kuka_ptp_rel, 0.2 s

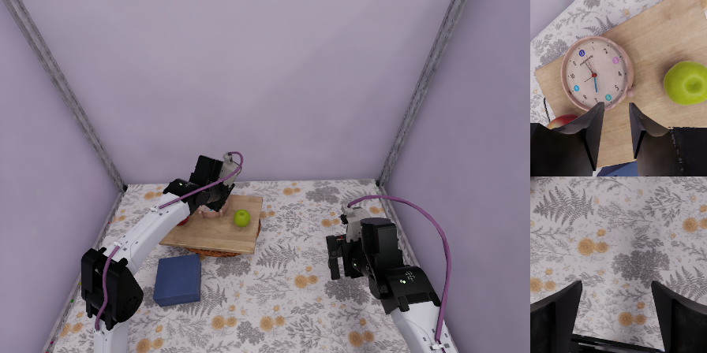R joints 6 56 61 -48 -3 -2, 262 -268 235, 72 13 -68, 18 -98 0, 76. L joints -27 120 116 -42 -10 15, 501 96 206, 69 -16 -70, -49 -82 -30, 27. Camera -75 -62 885, 71 0 -71, -2 -100 -1

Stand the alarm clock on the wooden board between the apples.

L: PTP_REL {A1 1.18, A2 3.09, A3 4.83, A4 -2.97, A5 3.26, A6 -2.25}
L: GRIP(26.3)
